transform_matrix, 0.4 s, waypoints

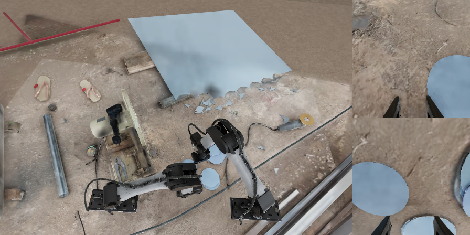R 291 -94 65, -4 5 -100, 41 -91 -6, 52. L 211 37 46, 73 23 -65, 28 -96 -2, 32. Camera -111 44 1224, 52 1 -85, 5 -100 2
right matrix: 0.913 0.407 -0.040 0.291 0.408 -0.911 0.051 -0.094 -0.016 -0.062 -0.998 0.065; gripper: 0.052
left matrix: 0.624 0.281 0.729 0.211 0.165 -0.960 0.228 0.037 0.763 -0.022 -0.645 0.046; gripper: 0.032

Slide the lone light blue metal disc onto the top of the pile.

right matrix: 0.910 0.412 -0.044 0.291 0.414 -0.909 0.050 -0.094 -0.019 -0.064 -0.998 0.065; gripper: 0.050
left matrix: 0.601 0.289 0.745 0.215 0.151 -0.957 0.249 0.046 0.785 -0.037 -0.619 0.047
